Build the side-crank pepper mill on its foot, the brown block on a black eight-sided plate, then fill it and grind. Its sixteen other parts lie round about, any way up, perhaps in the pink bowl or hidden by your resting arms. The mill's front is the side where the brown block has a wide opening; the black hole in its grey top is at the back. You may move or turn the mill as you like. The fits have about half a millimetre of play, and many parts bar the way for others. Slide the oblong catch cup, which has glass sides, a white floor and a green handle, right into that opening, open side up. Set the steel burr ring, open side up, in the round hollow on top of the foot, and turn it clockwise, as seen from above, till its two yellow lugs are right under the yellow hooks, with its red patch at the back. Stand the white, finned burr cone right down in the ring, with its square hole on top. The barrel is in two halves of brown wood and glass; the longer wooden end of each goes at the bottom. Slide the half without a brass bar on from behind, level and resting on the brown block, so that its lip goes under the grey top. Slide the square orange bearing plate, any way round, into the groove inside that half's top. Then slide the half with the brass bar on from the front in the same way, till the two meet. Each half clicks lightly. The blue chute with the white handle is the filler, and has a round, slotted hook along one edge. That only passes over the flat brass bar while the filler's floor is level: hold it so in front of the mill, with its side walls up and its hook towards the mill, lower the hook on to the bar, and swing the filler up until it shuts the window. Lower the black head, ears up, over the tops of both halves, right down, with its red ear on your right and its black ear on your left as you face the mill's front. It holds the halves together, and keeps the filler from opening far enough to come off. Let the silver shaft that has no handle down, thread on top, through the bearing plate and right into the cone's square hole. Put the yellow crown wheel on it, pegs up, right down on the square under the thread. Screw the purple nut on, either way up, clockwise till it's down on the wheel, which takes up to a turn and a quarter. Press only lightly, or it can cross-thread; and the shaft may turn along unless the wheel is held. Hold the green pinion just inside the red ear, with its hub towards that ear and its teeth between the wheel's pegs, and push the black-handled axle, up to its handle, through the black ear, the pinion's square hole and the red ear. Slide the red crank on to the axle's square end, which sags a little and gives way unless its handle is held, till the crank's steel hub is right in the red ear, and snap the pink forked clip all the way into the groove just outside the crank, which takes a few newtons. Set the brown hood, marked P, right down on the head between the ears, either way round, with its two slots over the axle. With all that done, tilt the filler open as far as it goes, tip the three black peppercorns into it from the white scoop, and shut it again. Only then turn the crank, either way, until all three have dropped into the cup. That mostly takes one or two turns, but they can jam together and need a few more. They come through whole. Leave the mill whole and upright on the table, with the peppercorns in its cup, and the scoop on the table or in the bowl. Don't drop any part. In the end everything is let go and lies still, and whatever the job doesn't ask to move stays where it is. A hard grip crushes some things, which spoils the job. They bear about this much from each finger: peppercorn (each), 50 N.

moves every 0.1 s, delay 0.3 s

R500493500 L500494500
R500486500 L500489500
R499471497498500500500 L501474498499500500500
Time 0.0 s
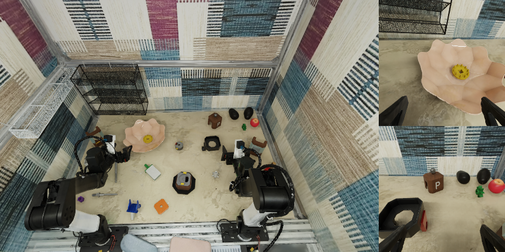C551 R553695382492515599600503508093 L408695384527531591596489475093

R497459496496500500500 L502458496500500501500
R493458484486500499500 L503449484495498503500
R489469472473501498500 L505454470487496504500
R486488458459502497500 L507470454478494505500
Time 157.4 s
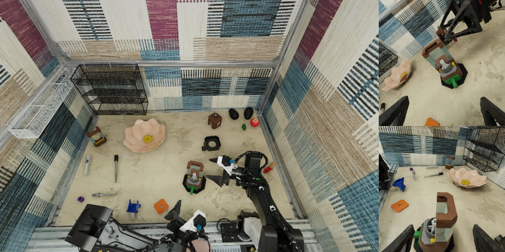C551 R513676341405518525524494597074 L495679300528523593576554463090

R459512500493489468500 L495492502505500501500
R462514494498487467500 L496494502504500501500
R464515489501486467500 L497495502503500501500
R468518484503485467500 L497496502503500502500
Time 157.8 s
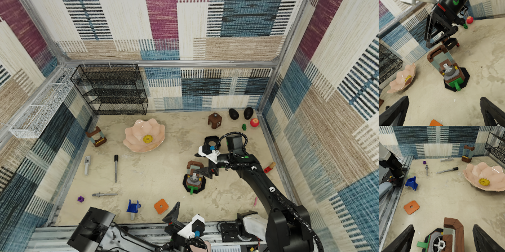C551 R499672342407537507508501600074 L495676299529519594576555466090

R471518480505483467500 L497497502503500502500
R476517477507482468500 L498497502503500502500
R479516475509481468500 L499498501
R484516472511480469500
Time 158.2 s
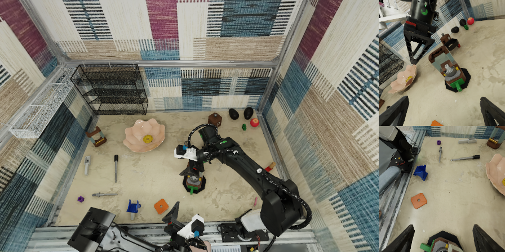C551 R484674338421561490488501599074 L494675299529517594576555466090

R487515470512479470500
R491515469513478471500
R494513469514478472500
R498518475513480476500
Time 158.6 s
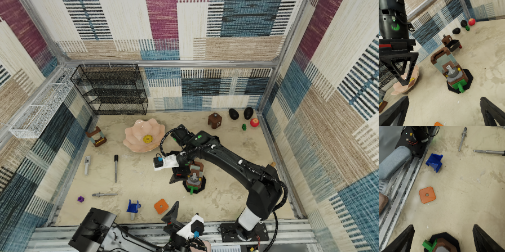C551 R473676329443580480465498594074 L494675299529516594575557468090

R501523481512483479500
R505537492509489484500
R504546500507494489500
R504552504506497493500
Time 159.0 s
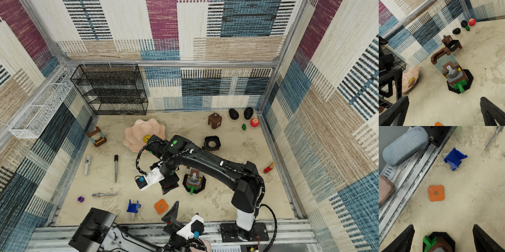C551 R466679318469593479442498581074 L494675299529515595575557468090

R501554505505498496500
R497549505505498499500
R495545505505498501500
R493539504505498501500
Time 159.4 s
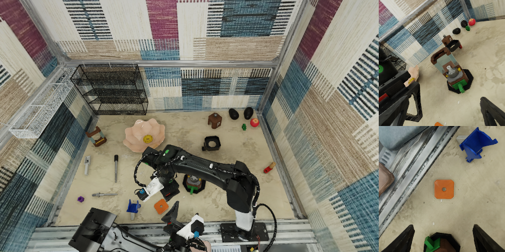C551 R469692316479596480439503579074 L494675299529515595575557468090

R493536502505498501500
R492528502504498501500
R493523501504498500500
R495515502504498500500
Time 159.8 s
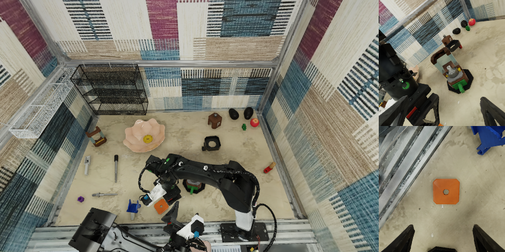C551 R470705316479596481439503579074 L494675299529515595575557468090

R497510501503499499500
R500508500503499498500
R501507500502499497500
R502507500502499497500
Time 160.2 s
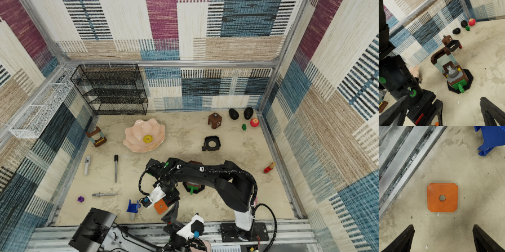C551 R468710316477596482438500578074 L494675299529515595575557468090

R503507500502499497500
R502507500502499497500
R502505500
R502504500
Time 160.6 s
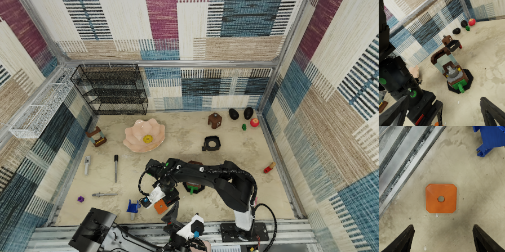C551 R467710317477596483438499578074 L494675299529515595575557468090

R502501500
hold
hold
hold
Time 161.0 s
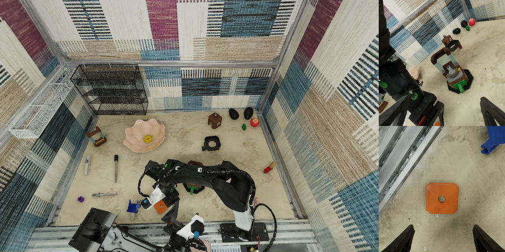C551 R468712317479596484437499578074 L494675299529515595575557468090

hold
R499503499
R498508498
R496515497
R495521496
R493523496
R492522498
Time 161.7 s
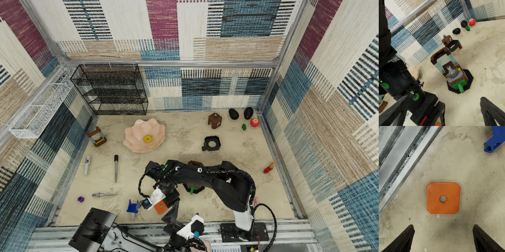C551 R468714316480597484437500578074 L494675299529515595575557468090

R491516499
R491512500
R493507501
R494503501
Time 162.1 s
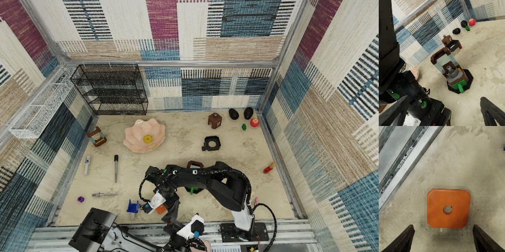C551 R468720314481597483436501577074 L494675299529515595575557468090

R497502501
R498501501
R498501501
R499501500
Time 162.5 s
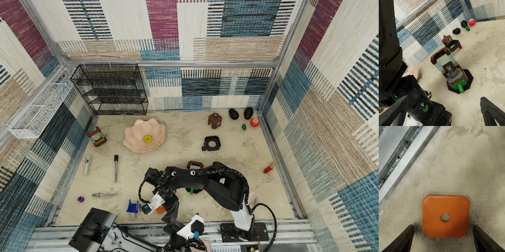C551 R466722314480597484436499577074 L494675299529515595575557468090

hold
hold
hold
hold
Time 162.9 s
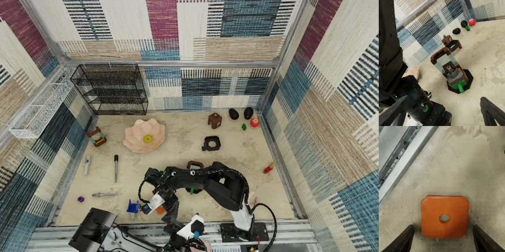C551 R466722315479596484436499577074 L494675299529515595575557468090

hold
R500500500499499500471
R500500500499499500471
R500493500500499500484
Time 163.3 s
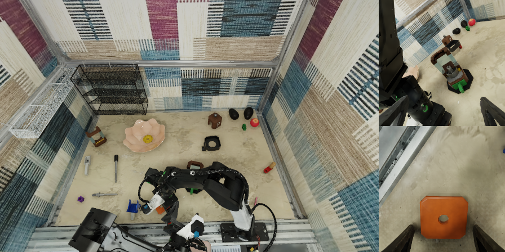C551 R466723315479596484437499578074 L494675299529515595575557468090

R500485500500499500491
R500475500500499500491
R500466501500499500491
R499469501
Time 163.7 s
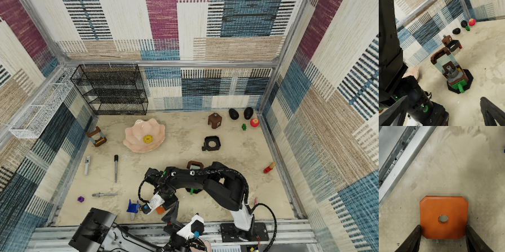C551 R466723314480597484437500578055 L494675299529515595575557468090

R500475500
R502482499
R501484500
R499484501501500503490
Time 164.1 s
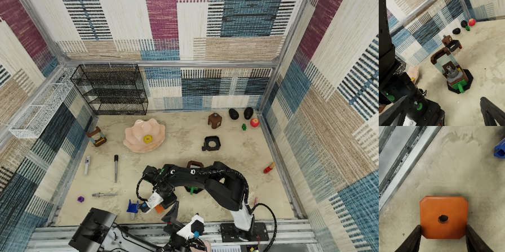C551 R466718315481597483437501578055 L494675299529515595575557468090

R498483501501500504490
R497485501501500504490
R497489501
R498496501
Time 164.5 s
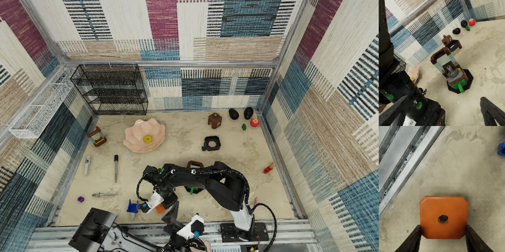C551 R467717314482597483437502578055 L494675299529516595575557468090

hold
hold
hold
R503499502499506500490 L495500497497501496500
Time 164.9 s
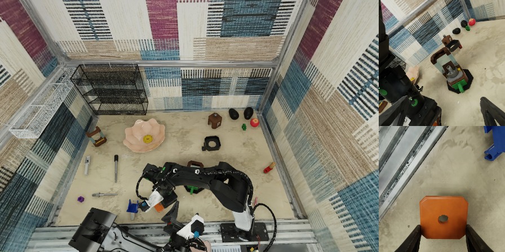C551 R466714315479597484437499578055 L494675299529516595575557468090

R505497503499511500490 L490500495494502493500
R511491505499524500490 L475499487487503484500
R516487505499534500490 L462495480481505475500
R519484507500544500490 L458492477477504469500
R518483509500550500490 L460494479476503468500
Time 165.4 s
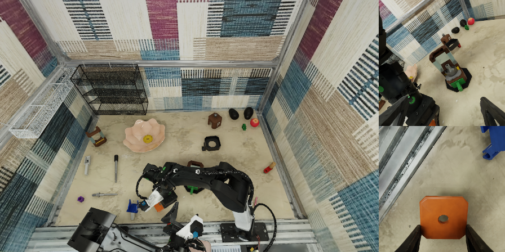C551 R466713314478596484441500580055 L492676299530517594576555466090

R519485511500554500490 L467499484478501472500
R519486513500556500490 L470502487481500476500
R520487513500556500490 L478502492486499482500
R520487512500555499490 L484501496490499487500
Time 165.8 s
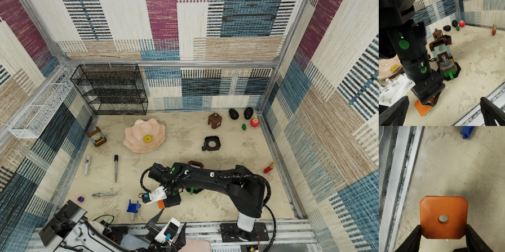C551 R473705315474596494481501598055 L479674291543528586584523450090

R522487511500555499490 L488501501494499493500
R524487510500556498490 L491500502497499496500
R525486511500557498490 L493499502498499497500
R526484512500558499490 L494499502
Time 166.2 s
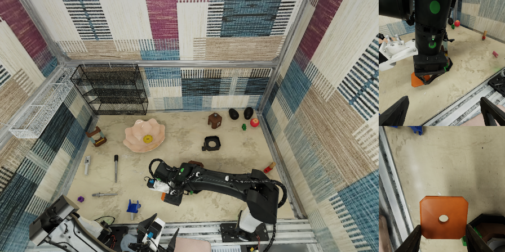C551 R477700317473596506525501597055 L475675288548531582586506449090

R524480513501558500490 L494499503
R524479514503558500490 L494499503
R525481514503555500490 L494499503
R527485515503553499490 L496499502
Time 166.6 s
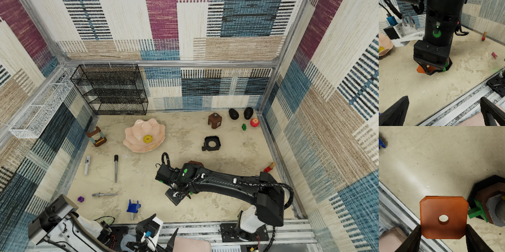C551 R484695318481597516570502571055 L474675288548531582586502449090

R529488515503550498490 L498499501
R529489516503547498490
R527491516504542498490
R525494516504537497490
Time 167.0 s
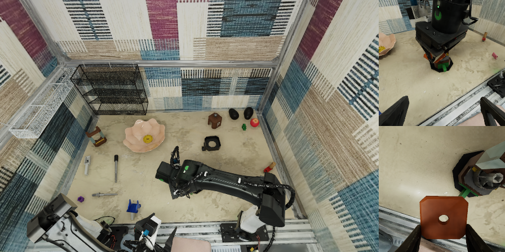C551 R489689321491597522596502529055 L473675289548531582586501449090

R521496517504528497490
R517498520504521497490
R513500520504514497490
R509501519504509497490
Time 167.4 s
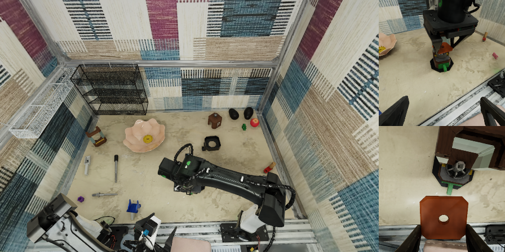C551 R495686323500597524600502492055 L473675289548531582586502449090

R506502515504505496490
R504502512504503496490
R503502510504502496490
R503503510504502496490
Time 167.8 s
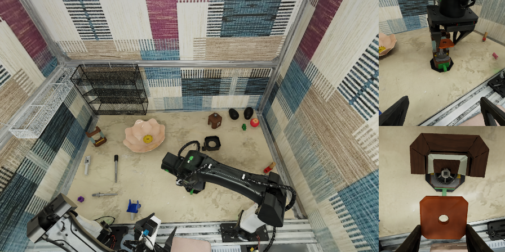C551 R498685327502597523598503478055 L473675289548531582586502449090

R503503510504502496490
R503503510504502496490
R503502508503502496490
R502501506503502498490
R501500503
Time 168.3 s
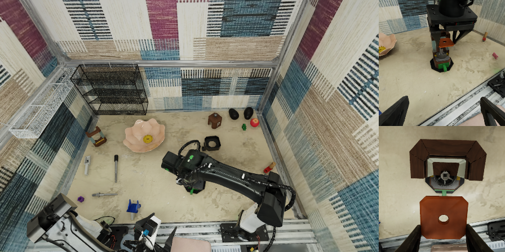C551 R499685328503597524597502478055 L473675289548531582586502449090

hold
hold
hold
hold
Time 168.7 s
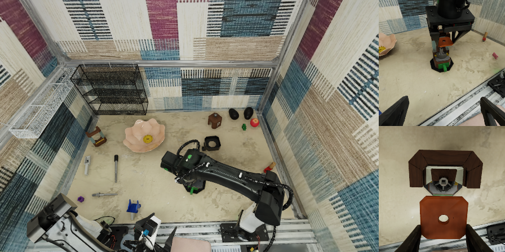C551 R499686329506596527597500476055 L473675289548531582586502449090

R501500503
R501500507
R501500507
R499500504
R497500501
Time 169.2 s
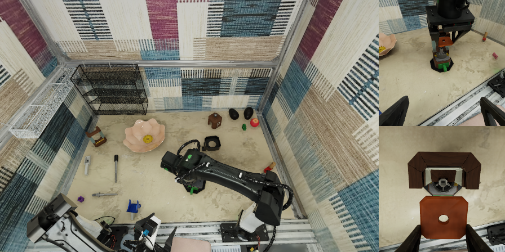C551 R500686330507596527597500475055 L473675289548531582586502449090

R497500501
R497500501
R497500501
R497500501
R497500501
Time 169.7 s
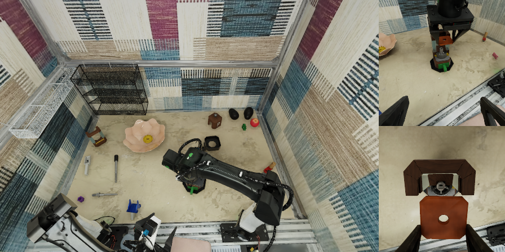C551 R501686331507596527596500474055 L473675289548531582586502449090

R498500500
hold
hold
hold
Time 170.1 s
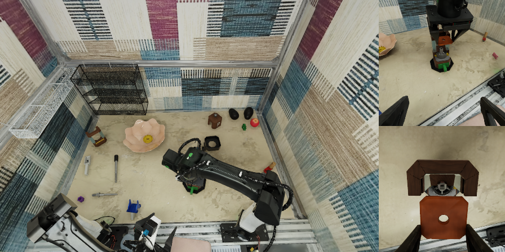C551 R500686331507596527597500476055 L473675289548531582586502449090

R500500500
R500500501
R500500504
R500500505
R500500506498499500490
R501500507
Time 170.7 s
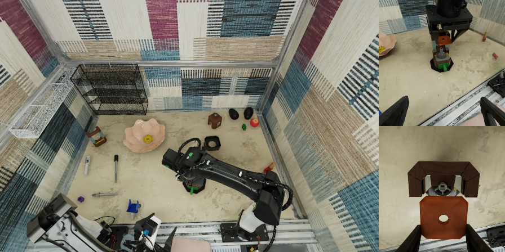C551 R500686332507596527597500476055 L473675289548531582586502449090

R501500506
R501500505
R500500502
hold
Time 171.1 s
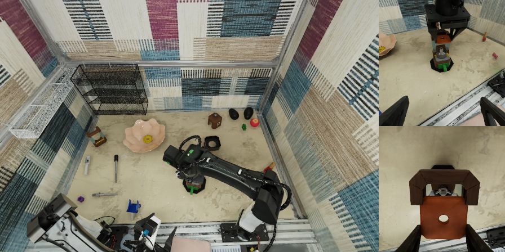C551 R501685335506596526597500475055 L473675289548531582586502449090

hold
hold
R500500502
R501500504499500501490
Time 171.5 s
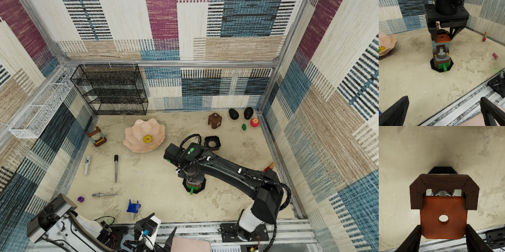C551 R501685335506596526597500476055 L473675289548531582586502449090

R502500507
R502500509
R502500509
R502501508
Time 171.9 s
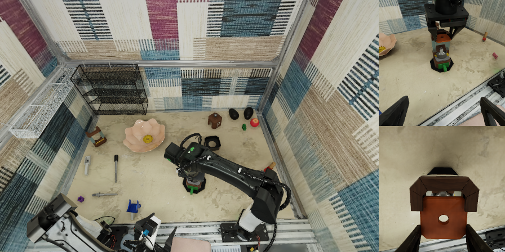C551 R501685336506597525597500476055 L473675289548531582586502449090

R501501507
R501501507
R502502506
R502502506
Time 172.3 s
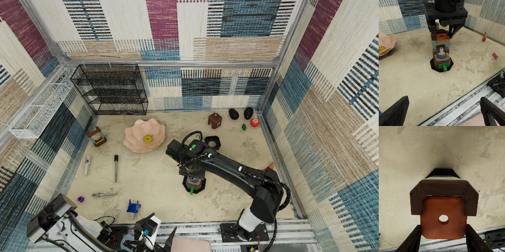C551 R501685337505597524597501477055 L473675289548531582586502449090

R502502506
R502502505
R501502505
R501502505
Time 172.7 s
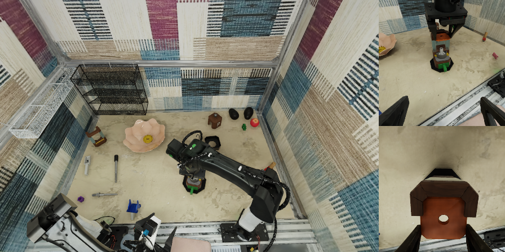C551 R502685338505597523597501477055 L473675289548531582586502449090

R501502504
R501502504
R501502503
R501502502
R501501502
hold
R500501498
